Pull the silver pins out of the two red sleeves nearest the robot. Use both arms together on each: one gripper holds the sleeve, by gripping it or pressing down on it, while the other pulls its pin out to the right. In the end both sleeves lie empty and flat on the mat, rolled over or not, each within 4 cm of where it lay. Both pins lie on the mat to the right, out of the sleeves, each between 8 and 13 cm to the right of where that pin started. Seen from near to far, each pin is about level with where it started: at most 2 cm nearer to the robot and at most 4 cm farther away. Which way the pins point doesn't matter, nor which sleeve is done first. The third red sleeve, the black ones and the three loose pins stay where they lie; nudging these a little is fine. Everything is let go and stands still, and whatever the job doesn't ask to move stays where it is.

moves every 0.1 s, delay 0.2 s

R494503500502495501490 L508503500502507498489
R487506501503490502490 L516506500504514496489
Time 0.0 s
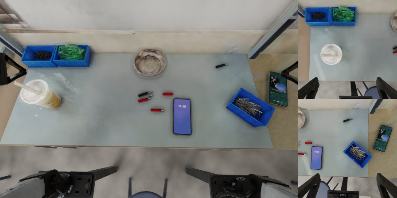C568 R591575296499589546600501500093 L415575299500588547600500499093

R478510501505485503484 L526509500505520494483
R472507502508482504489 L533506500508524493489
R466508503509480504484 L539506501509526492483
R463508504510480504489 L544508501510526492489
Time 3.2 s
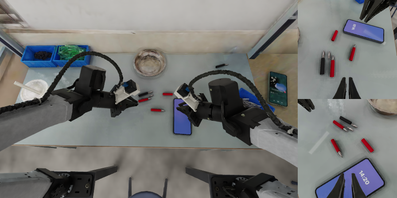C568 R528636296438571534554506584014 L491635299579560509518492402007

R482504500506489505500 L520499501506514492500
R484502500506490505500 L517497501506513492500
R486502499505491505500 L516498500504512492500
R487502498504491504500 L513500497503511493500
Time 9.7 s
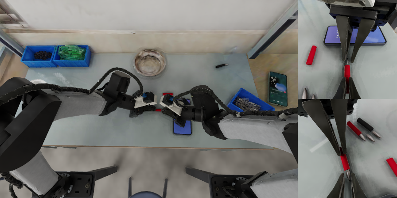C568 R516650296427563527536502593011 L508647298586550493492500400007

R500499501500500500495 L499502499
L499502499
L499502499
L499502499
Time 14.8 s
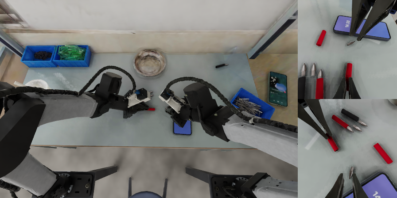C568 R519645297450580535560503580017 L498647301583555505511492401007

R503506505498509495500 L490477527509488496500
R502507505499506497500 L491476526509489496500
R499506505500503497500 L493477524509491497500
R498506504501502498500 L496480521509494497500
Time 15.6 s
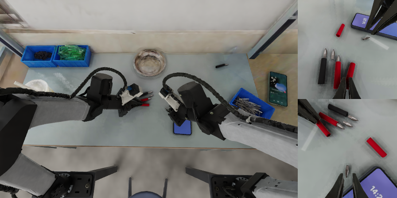C568 R521646298458583537568502573017 L493647305582555516524493403007

R497504503 L501488515508498497500
R497504503 L501488514507498497500
R497504503 L501488513506498497500
R497503503 L500488512506498497500
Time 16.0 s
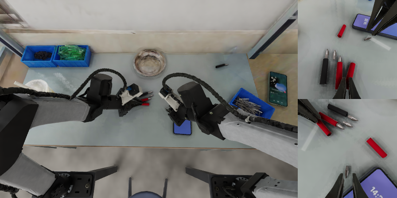C568 R521646298458583537568501573017 L493647306582554518525495403007

R498501503 L500488512506498497500
R499499503 L500488512506499498500
R499498502 L501489511505499498500
R499498501 L502489509505500498500
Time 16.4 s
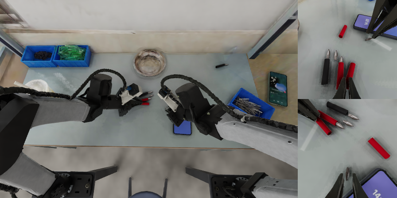C568 R521648298459583537568501573017 L493647307582554520526496404007

R499499501 L503489507504500498500
L504490506504501498500
L504490505504501498500
L504490504503501498500
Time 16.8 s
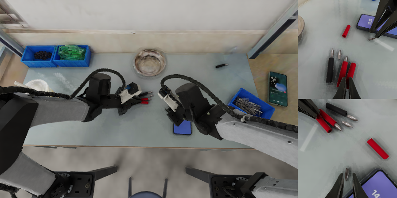C568 R520648298459583538569500573017 L492647308582554522528497404007

L504491503503501498500
L503493501502501498500
L502494500
L502495499
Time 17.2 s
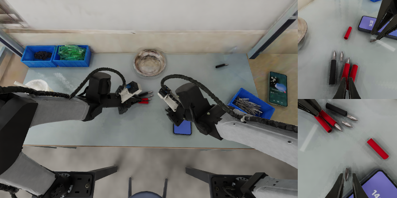C568 R520648298459583538569500573017 L493646309582553523528499404007

L502496499
L502496499
L501497498
L501498498
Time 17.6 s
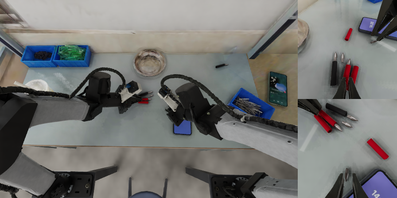C568 R520648298459583538569500573017 L493645309582552523528499404007

L501499498
hold
hold
hold
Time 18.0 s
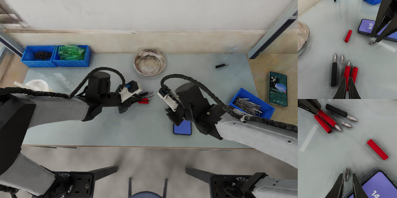C568 R520647299459583538569500573017 L493644309583551523527500404007

hold
R499502500 L501495498499504500500
R498503499 L501490498499507500500
R497503499 L501490498499506500500
R497503499 L500494497500509501500
R498504500 L498502494498513502500
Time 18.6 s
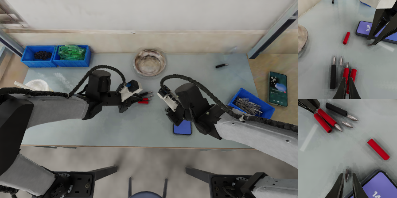C568 R520648298459583537568500573017 L494641310584550520523500403007

R499505500 L498505493498516502500
R500506500 L498508492497517502500
R500505499 L498516487494516503500
R501505498 L497520484493515503500
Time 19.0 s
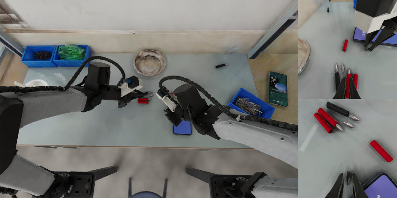C568 R519649299459583538568500573017 L496637311587548511510505401007

R501504497 L496522485493511503500
R502504497 L495522488493507502500
R502505496 L495522490493504502500
R503505496 L495520493494502502500
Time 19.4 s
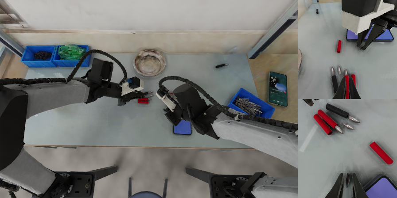C568 R519649299459582539568500573017 L496639309587550500498504400007

R503505496 L496519495495501502500
R503505496 L496516496495500502500
R502504497 L496515496495500501500
R501502498 L496514496495500501500
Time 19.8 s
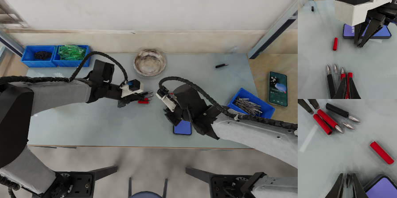C568 R519650299459583538568500573017 L496641308586550498496503400007

L496514496495500501500
L496514496495500501500
L496514496495500502500
L496512497496500501500
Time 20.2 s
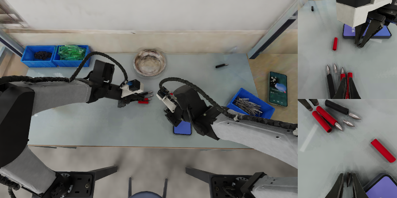C568 R519650298459583538569501573017 L496642308587550498496502400007

L497507497
L498503497
L499501497
L500501497
